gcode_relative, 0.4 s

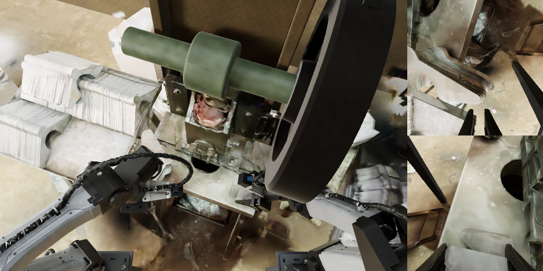R 210 -108 26, 16 76 -63, 98 -18 3, 63. L 178 160 124, 22 -10 -97, -97 -3 -22, 13. Camera -35 10 895, 45 -1 -90, 0 -100 1

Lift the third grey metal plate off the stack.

T1 G91 G1 X0.0 Y-0.4 Z-0.2 A0.0 B0.0 C0.0 S52.1
T2 G91 G1 X0.1 Y-0.2 Z-0.1 A0.0 B0.1 C-0.2 S11.7
